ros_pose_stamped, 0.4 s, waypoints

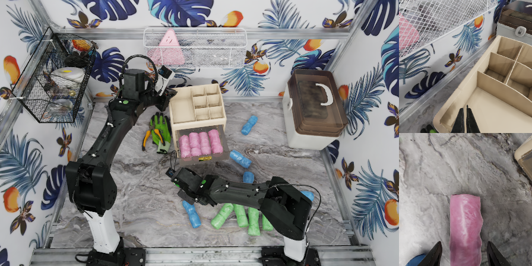R 259 60 46, 43 25 -87, 79 -57 23, 52. L 532 113 296, 63 -64 -44, -73 -69 -4, 5. Camera -86 26 944, 56 -1 -83, -1 -100 1
right_pose: {position: {x: 0.2589, y: 0.0600, z: 0.0456}, orientation: {x: -0.847, y: -0.465, z: -0.258, w: 0.005}}
right_gripper: {position: 0.0516}
left_pose: {position: {x: 0.5319, y: 0.1134, z: 0.2957}, orientation: {x: 0.774, y: -0.345, z: 0.493, w: 0.195}}
left_gripper: {position: 0.0051}

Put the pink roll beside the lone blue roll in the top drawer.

right_pose: {position: {x: 0.2691, y: 0.0622, z: 0.0153}, orientation: {x: -0.844, y: -0.466, z: -0.267, w: 0.012}}
left_pose: {position: {x: 0.5263, y: 0.1169, z: 0.2695}, orientation: {x: 0.800, y: -0.336, z: 0.454, w: 0.202}}
left_gripper: {position: 0.0054}
